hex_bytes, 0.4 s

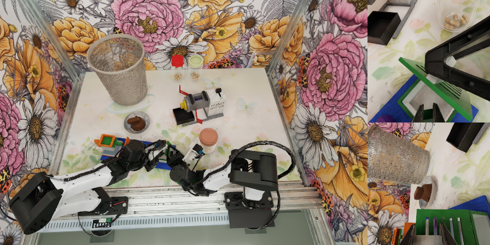R -49 833 357, -40 23 89, 40 92 -6, 28. L -99 861 350, 64 59 49, 52 13 -84, 12. Camera 937, 0 86 51, 100 0 0

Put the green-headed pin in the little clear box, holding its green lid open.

800800800800800800BDA7C480E8237ED7D47F9E8F
